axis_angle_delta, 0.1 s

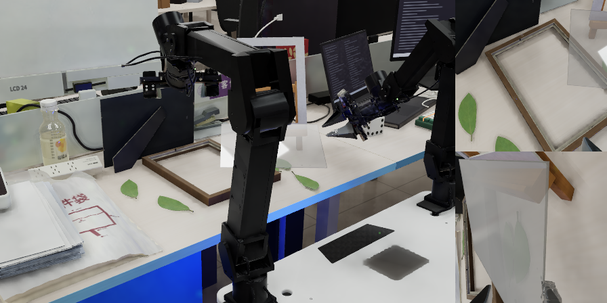R 356 -284 86, 63 60 -49, -14 -53 -83, 32. L 376 189 272, 65 -41 -64, -53 -85 0, 88. Camera -610 830 627, 73 -57 -39, -62 -79 0

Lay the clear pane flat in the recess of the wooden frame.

right position: 0.2 0.1 -0.9; rotation: -0.47 -0.86 0.21 0.3; gripper: 3.3
left position: 0.0 0.0 0.0
